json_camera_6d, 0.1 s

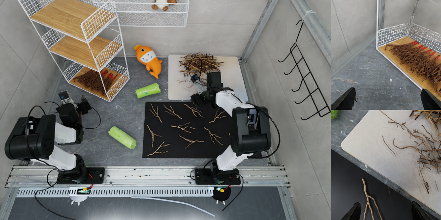R 168 -66 978, -26 -2 97, 84 -50 21, 62. L -450 -47 931, -35 -65 68, 93 -35 15, 88. Camera 891, 3 -51 -86
{"right": {"position": [0.168, -0.066, 0.978], "rotation": [-0.476, -0.867, -0.148, 0.841, -0.498, 0.210], "gripper": 0.062}, "left": {"position": [-0.450, -0.047, 0.931], "rotation": [-0.140, -0.678, -0.722, 0.927, -0.346, 0.145], "gripper": 0.088}}

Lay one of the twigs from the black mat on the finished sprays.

{"right": {"position": [0.142, -0.040, 0.985], "rotation": [-0.630, -0.767, -0.121, 0.679, -0.620, 0.393], "gripper": 0.060}, "left": {"position": [-0.450, -0.047, 0.931], "rotation": [-0.140, -0.678, -0.722, 0.927, -0.346, 0.145], "gripper": 0.088}}
